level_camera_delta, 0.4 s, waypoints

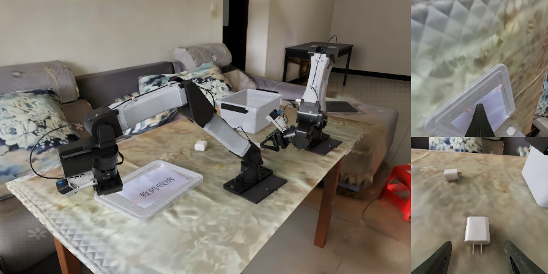R 245 505 1148, -79 42 45, 49 -1 87, 72. L -278 470 729, -25 87 43, -44 -49 75, 0. Camera 553, 0 39 92, 100 0 0

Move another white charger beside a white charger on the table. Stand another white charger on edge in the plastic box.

R475529511499500500501 L500500500500500500500
